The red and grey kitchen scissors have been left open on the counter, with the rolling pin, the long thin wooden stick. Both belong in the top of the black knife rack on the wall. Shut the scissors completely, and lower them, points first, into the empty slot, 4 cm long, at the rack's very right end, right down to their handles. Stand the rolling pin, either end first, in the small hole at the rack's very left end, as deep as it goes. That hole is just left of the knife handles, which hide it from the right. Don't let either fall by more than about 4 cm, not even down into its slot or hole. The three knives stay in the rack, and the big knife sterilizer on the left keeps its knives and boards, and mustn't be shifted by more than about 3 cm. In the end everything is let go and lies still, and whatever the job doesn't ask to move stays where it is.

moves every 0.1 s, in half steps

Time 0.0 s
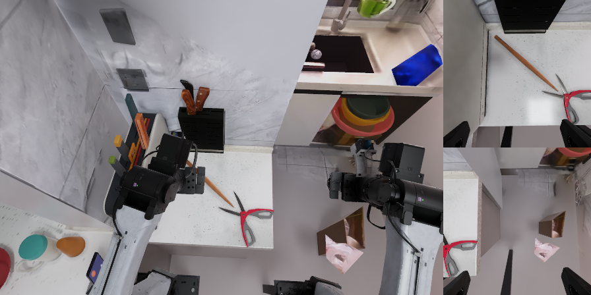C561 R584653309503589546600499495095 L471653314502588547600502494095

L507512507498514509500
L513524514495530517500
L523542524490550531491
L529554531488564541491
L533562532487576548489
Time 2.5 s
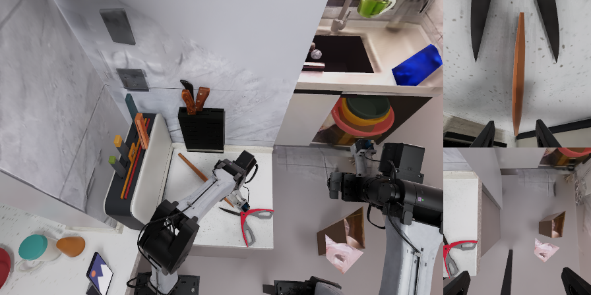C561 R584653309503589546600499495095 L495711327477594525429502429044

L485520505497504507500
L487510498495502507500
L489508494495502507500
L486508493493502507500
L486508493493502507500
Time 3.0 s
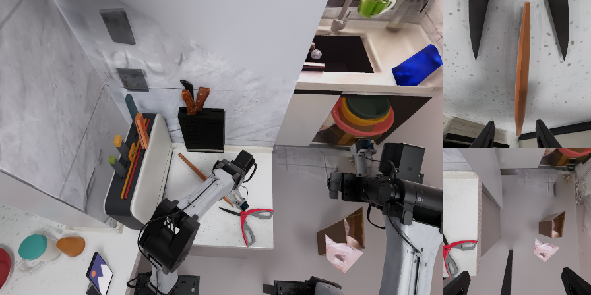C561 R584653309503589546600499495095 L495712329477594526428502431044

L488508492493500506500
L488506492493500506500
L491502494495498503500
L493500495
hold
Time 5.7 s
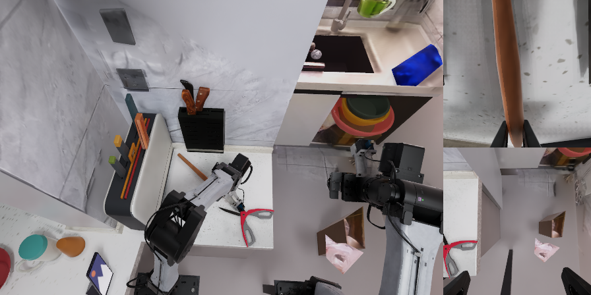C561 R584653309503589546600499495095 L492722331474593526429500430016

L493510495499502504484
L495508495498500502485
L497508495498500500485
L498494488
L498478482
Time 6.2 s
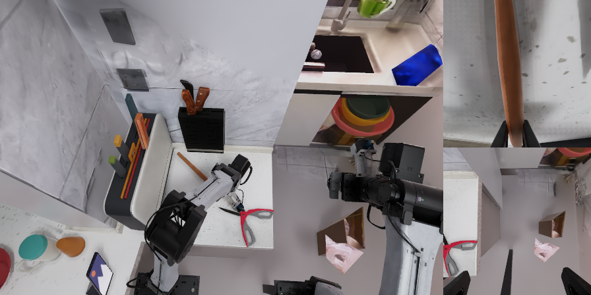C561 R584653309503589546600499495095 L491723331473593527428499430016

L497456474
L497434466
L499422467
L503418473
L507436484
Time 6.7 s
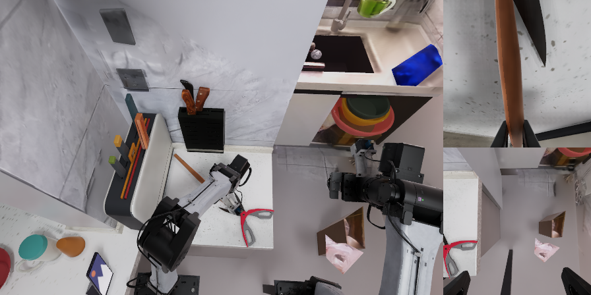C561 R584653309503589546600499495095 L489716326472593523428496431016

L509450494
L510460500505498497490
L513464503507498494490
L513464505507498494490
L514464507509498494490
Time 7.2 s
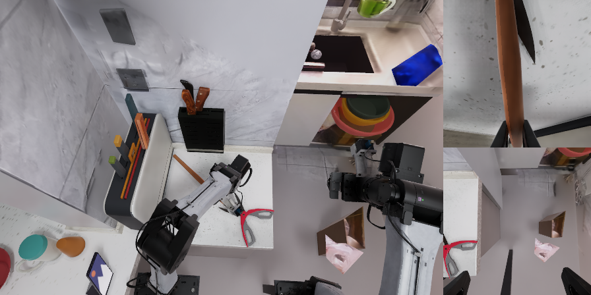C561 R584653309503589546600499495095 L489714325471593522429495430016

L511468506507500494490
L507476503505500497490
L502490502
hold
hold
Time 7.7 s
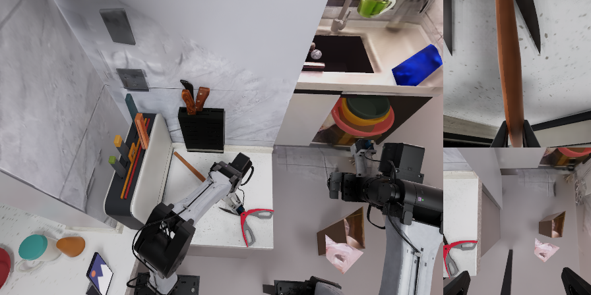C561 R584653309503589546600499495095 L490711325473593525429498430016

hold
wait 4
L510486508506488491490
L517470515513476483490
L530446525522458469490
L535428530528446458490
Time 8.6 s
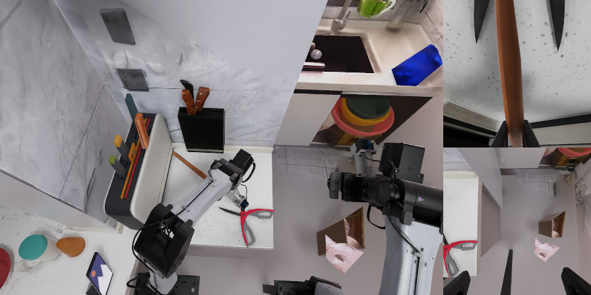C561 R584653309503589546600499495095 L493706329477593529438509422016

L535410530533438450490
L531396530535434444490
L524388530535432442490
L519386531534430438490
L509382533534430436490
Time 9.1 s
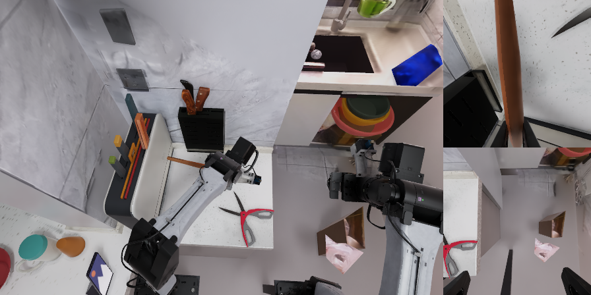C561 R584653309503589546600499495095 L499687334492590543479541411016

L497378533534430436490
L486368533535432434490
L481362535537434431490
L468354533539436429490
L462350532540438426490
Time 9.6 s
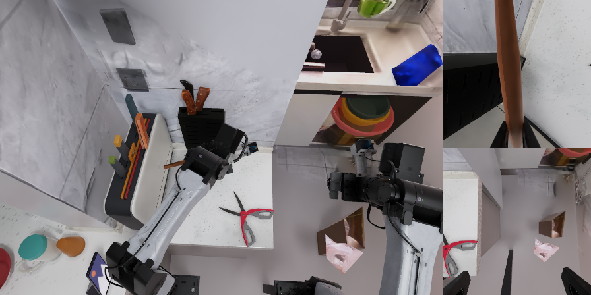C561 R584653309503589546600499495095 L495664340502580560532557424016

L451342530542442424490
L445334530543446422490
L436326527545448421490
L431322524549452421490
L426320517549458421490
